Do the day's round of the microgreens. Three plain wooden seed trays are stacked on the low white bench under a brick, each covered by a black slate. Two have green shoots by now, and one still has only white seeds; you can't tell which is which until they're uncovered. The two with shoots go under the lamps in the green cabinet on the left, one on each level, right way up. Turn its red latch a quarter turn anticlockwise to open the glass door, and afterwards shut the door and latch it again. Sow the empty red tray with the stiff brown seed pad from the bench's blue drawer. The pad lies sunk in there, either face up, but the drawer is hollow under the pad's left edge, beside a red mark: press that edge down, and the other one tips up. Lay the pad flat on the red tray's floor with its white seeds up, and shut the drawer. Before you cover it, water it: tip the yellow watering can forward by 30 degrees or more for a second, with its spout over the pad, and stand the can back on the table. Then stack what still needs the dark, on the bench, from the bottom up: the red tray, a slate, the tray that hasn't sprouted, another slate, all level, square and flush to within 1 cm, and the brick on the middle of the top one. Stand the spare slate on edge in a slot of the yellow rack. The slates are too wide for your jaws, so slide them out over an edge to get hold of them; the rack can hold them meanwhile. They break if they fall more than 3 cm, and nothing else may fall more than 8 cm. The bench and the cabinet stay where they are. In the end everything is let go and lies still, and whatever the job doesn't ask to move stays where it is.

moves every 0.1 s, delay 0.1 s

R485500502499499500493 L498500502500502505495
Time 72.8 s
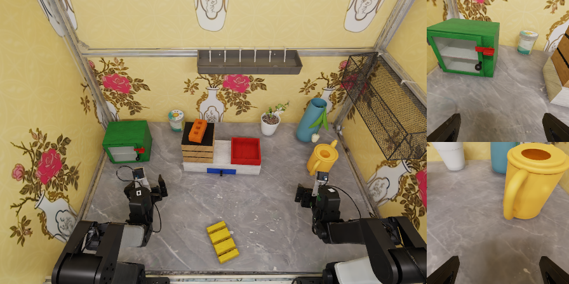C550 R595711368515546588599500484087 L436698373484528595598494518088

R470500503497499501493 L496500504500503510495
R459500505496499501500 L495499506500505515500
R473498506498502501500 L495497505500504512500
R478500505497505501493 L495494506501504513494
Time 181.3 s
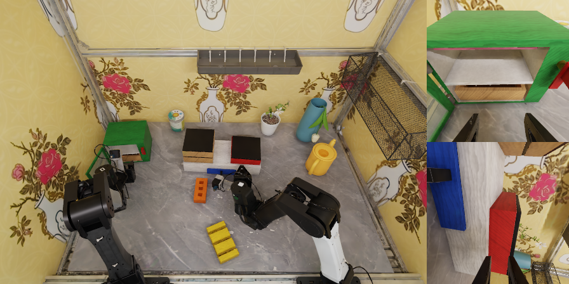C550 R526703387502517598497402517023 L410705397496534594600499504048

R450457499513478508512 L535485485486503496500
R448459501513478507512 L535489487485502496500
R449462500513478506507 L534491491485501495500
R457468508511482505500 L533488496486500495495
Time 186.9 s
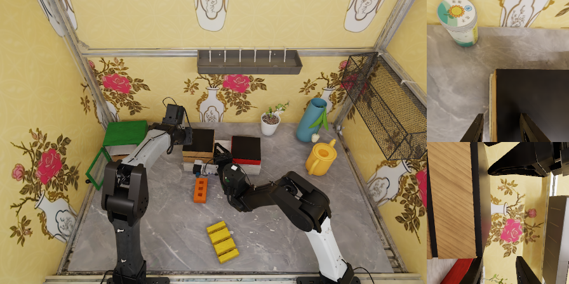C550 R502685401473499596504400500035 L470689416515578561599488492038

R501517509498500498500 L495504497
R501519506498500497500 L495504497
R502520505497500497500 L495504497
R502519505498500497500 L496503498
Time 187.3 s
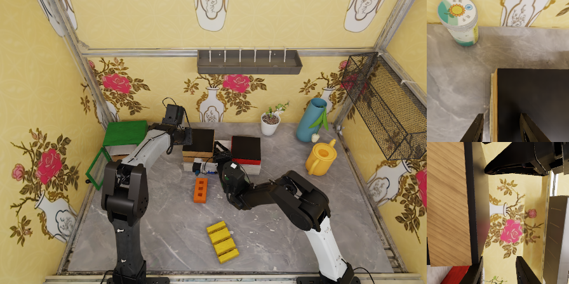C550 R501685402473499596505400500035 L469689416515578561599487492038

R502518505498500497500 L497503497
R502516504498500497500 L497503497
R501509502 L497503496
L497503496
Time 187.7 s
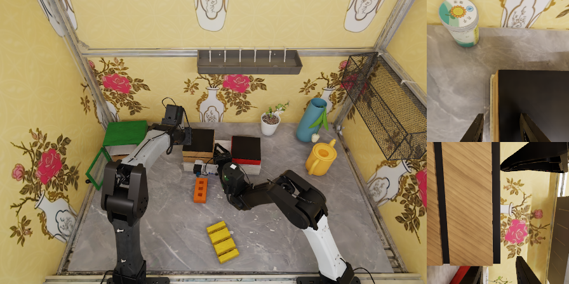C550 R502690403473502596502400503035 L469689416515577562599487492038

L497503496
L498503496
L498503496
L499503497
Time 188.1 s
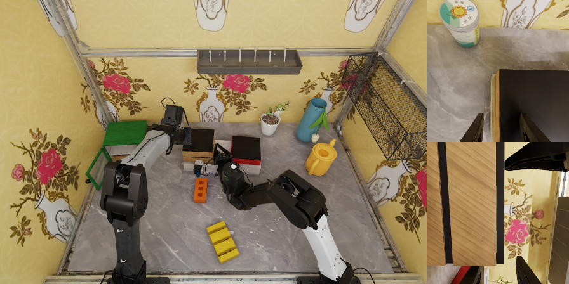C550 R502690403473502596502400503035 L469689416515577562599487493038

L499502497
L499502498
L499502498
L500502498
L500501498
L500501499
L500501499
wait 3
L508501498499502501500
L516501498500504501500
L522501497500505500500
L526501498500506500500
L532501497500507499500
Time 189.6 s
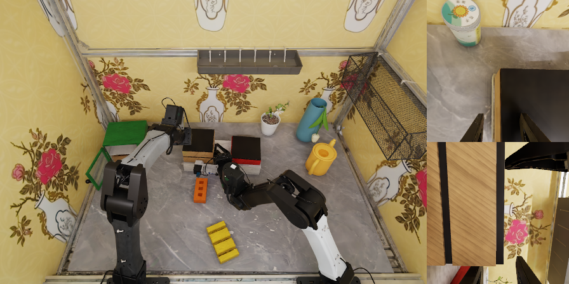C550 R502690403473502596502400503035 L469689416512578562599489494038

L537502498500508498500
L539502499501509498500
L539502501501509497500
L538502503501509497500
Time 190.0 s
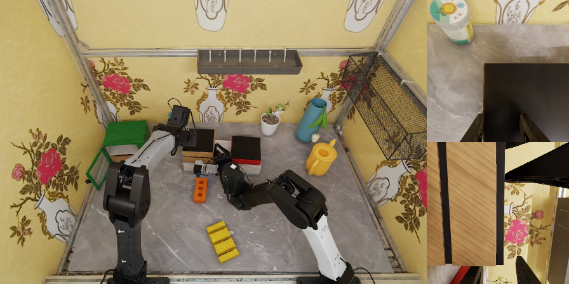C550 R502690403473502596502400503035 L474689413513579560599491490038

L541503503501510496500
L538503504502509496500
L533503505502508496500
L518493507504505495500
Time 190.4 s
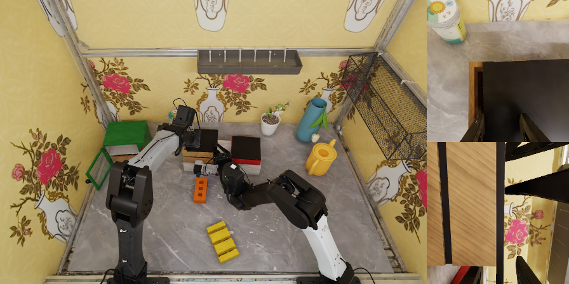C550 R502690403473502596502400503035 L478689413514579559599492488038

L506483508506503494500
L501466509510502493500
L499450508513501492500
L497431509518501492500
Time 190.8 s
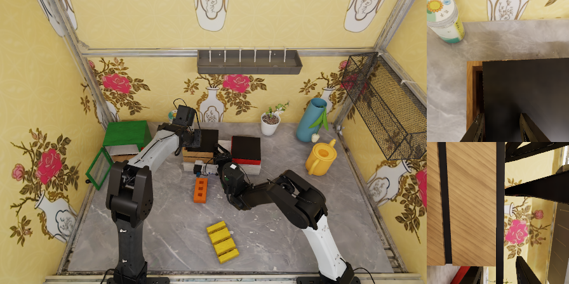C550 R502690403473502596502400503036 L476687411514580558599491488038

L498413512523501491500
L503423514522501492500
L508440515519502493500
L511456516515503494500
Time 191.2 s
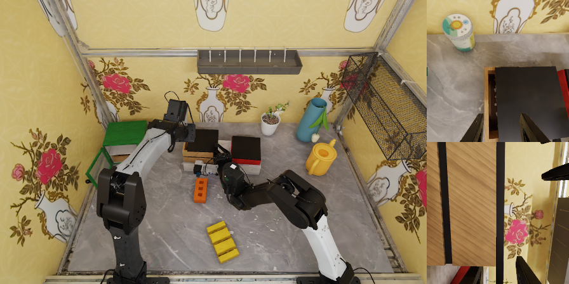C550 R502690403473502596502400503036 L473676411515575565599489489038

L511464516513503494500
L512463516514503494500
L512463517514503494500
L511465516514503494500
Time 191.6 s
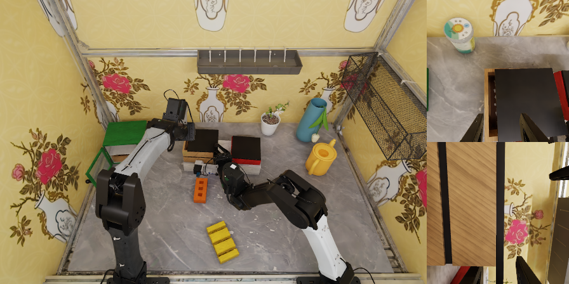C550 R502690403473502596502400503036 L474674412516574566599488489038

L509470514512502495500
L506478510509502497500
L504484507507501498500
L502490504504501499500
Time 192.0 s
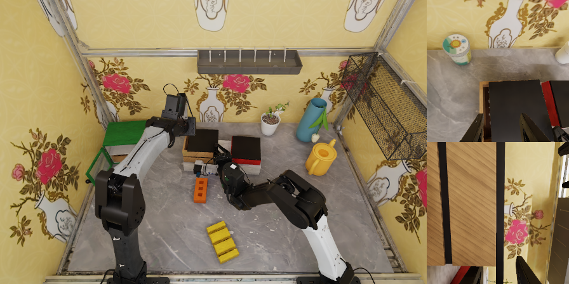C550 R502690403473502596502400503036 L476668415520566572598485486038

L501495501
hold
L500502499
L500502499
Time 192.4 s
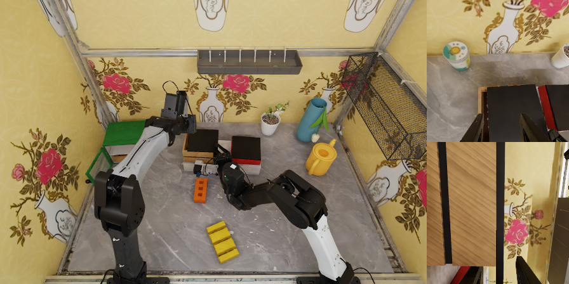C550 R502690403473502596502400503036 L476667415521565573598485485038

L500502499
L500502499
L500502499
L500502499
L500502499
L500502499
L500502499
L496515499496497501500
L494525498494494501500
L493532498492493501500
L492538497491492501500
L493542498490493501500
L495543498490495502500
